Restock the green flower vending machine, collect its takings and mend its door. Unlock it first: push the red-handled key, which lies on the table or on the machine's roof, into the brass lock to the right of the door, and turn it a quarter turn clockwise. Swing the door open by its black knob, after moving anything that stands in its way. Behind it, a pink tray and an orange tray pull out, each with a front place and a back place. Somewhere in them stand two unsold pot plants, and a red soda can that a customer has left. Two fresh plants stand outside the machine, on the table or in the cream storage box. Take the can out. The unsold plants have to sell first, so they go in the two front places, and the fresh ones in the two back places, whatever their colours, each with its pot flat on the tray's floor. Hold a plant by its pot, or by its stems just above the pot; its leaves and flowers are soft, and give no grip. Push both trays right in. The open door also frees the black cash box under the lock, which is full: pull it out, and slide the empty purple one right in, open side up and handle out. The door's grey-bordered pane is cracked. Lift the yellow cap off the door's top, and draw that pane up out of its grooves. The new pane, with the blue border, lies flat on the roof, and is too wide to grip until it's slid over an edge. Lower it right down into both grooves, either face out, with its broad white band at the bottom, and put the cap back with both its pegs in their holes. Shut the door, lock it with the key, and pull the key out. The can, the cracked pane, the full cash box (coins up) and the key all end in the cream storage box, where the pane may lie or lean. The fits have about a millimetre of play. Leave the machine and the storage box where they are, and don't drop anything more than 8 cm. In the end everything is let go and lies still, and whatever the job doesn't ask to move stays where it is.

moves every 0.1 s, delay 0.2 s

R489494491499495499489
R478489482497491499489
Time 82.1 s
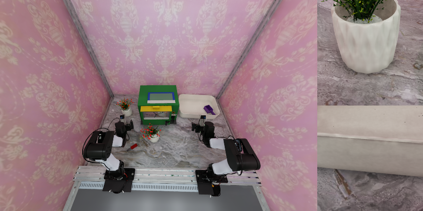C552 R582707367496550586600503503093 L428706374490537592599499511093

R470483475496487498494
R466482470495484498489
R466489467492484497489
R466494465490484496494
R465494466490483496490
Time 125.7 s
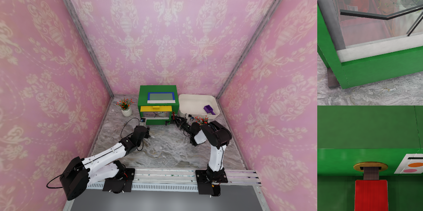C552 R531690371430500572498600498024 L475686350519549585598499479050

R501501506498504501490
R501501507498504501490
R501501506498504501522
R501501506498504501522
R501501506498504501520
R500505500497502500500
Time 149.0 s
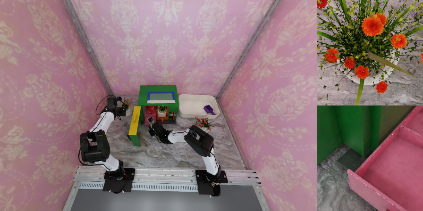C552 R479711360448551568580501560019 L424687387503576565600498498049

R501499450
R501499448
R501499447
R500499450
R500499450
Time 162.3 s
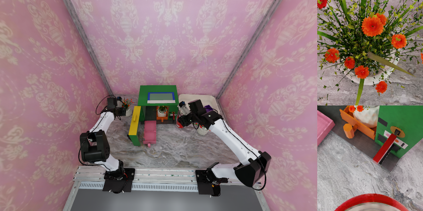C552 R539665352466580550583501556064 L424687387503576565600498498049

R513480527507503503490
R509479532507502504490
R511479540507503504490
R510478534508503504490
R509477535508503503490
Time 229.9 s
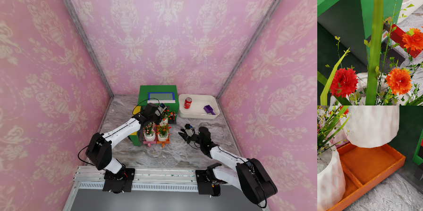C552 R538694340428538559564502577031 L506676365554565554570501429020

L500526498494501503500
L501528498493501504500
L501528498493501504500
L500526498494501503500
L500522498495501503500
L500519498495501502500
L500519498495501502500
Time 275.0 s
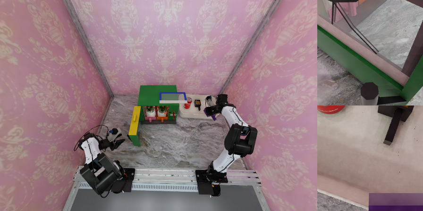C552 R598690383487585552597500524004 L438686328569549554563497422047

R483479467505505500497
R487479475505504500497
R486480475505504500497
R484482475505505500497
R478487466503505500497
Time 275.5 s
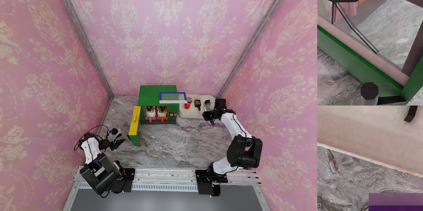C552 R591688372488585552598501521004 L438686328569549554563497422047

R483484475504504500497
R484486477504505500497
R483491476504506500497
R477496469502507500497
R482491478504505500497
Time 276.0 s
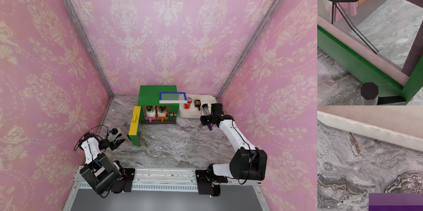C552 R583687362489585552598501518004 L438686328569549554563497422047

R483491481504507500497
R482495480504508499497
R477500475503508499497
R482496482504507500497
R485496485504509500497
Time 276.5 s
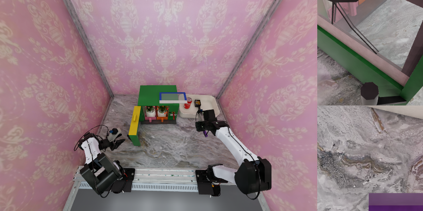C552 R573690351492586550599501514004 L438686328569549554563497422047

R482499484504509500497
R476503479503509500497
R482499485504508500497
R483497491505510501497
R479499493505510500497
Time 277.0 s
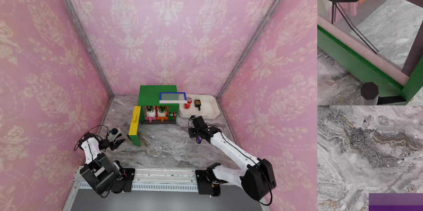C552 R559696340494588547599500513004 L438686328569549554563497422047

R473504490504510500497
R467507494503509500497
R467506502504510501497
R468501508506510502497
R463495516508509504497
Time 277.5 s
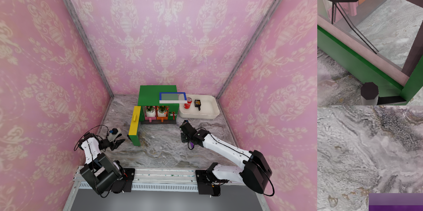C552 R548700334497589545600498509004 L438686328569549554563497422047

R459491522509508505497
R462490523508507504497
R461492524508506504497
R461493523507506503497
R464493521507505503497
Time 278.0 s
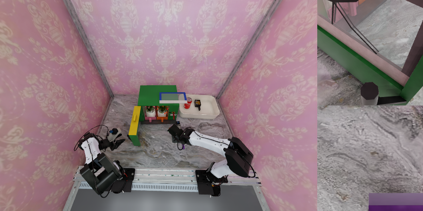C552 R533707336502590544600497503004 L438686328569549554563497422047

R471498520507504503497
R480501517507504503497
R485501516506503502497
R488500515506502502497
R490497515507502503497
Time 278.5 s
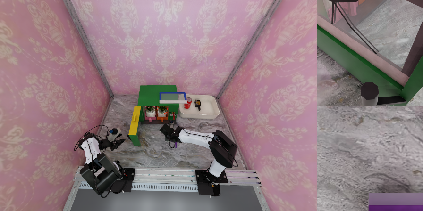C552 R523713341503589545600497499004 L438686328569549554563497422047

R492495514507501503497
R494493512506501502497
R497496510505501501497
R500498509505501500497
R500500509504501500497
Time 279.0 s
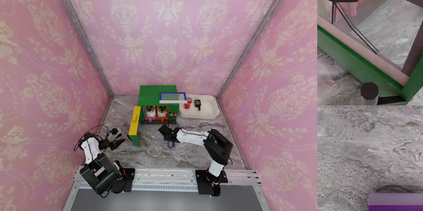C552 R520716343501588547600499499004 L438686328569549554563497422047

R502502509504501499497
R502501508504501499497
R502498507504501499497
R502497505503501499497
R503497505503501499497
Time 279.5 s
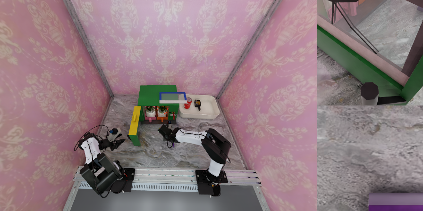C552 R519718344500588548600500498004 L438686328569549554563497422047

R503497504503501499497
R503497504
R502497504
R502497503
R501497503
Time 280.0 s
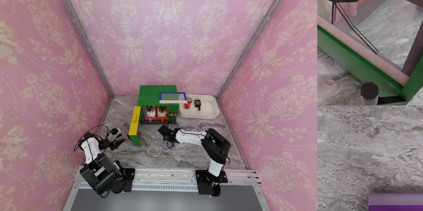C552 R519718345501587549600500498004 L438686328569549554563497422047

R501497502
R500498501
R500498501
hold
hold
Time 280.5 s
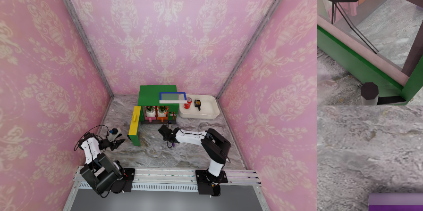C552 R520718345502587550600499497004 L438686328569549554563497422047

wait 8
R499500500
R499501500
R499501500500500500523
R499501500500500500523
R500501500500500500517
hold
hold
hold
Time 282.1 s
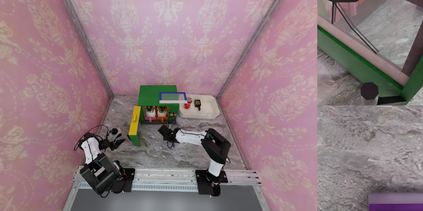C552 R520718345502586550600499497025 L438686328569549554563497422047

R500490499
R500479497
R500469494
R500460492502500501500
R505467484509500501500
R510479474516500500500
R514492467520500499506
R515498469523502500506
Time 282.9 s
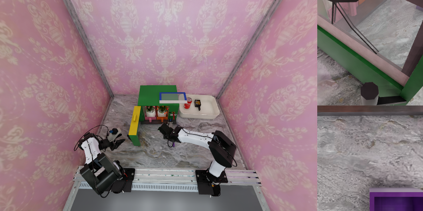C552 R520708343501584555600500498025 L438686328569549554563497422047

R513496476526504503506
R511492479529504505500
R510490480530504506505
R510488480530504507500
R509494486526505507500
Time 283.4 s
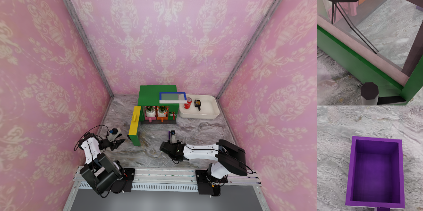C552 R525709330502569572600494502033 L438686328569549554563497422047

R509500492522505507500
R507502499515505506500
R506507502509504504500
R502507504505503504500
R502511504503502502500
